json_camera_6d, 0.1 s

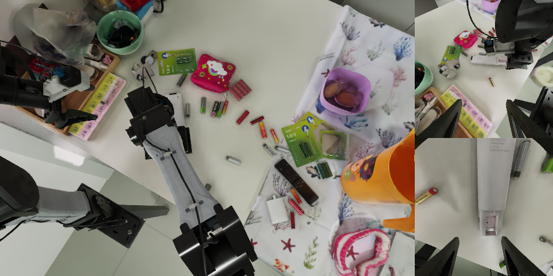R -100 25 729, 1 20 98, 99 -13 2, 71. L -273 -83 621, 71 6 70, 18 95 -27, 73. Camera 758, 0 -26 -97
{"right": {"position": [-0.100, 0.025, 0.729], "rotation": [-0.134, -0.971, 0.197, 0.991, -0.134, 0.016], "gripper": 0.071}, "left": {"position": [-0.273, -0.083, 0.621], "rotation": [0.676, -0.320, -0.664, 0.184, 0.946, -0.269], "gripper": 0.073}}

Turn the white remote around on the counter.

{"right": {"position": [-0.099, 0.020, 0.729], "rotation": [-0.138, -0.971, 0.196, 0.990, -0.136, 0.024], "gripper": 0.070}, "left": {"position": [-0.273, -0.083, 0.621], "rotation": [0.676, -0.320, -0.664, 0.184, 0.946, -0.269], "gripper": 0.072}}
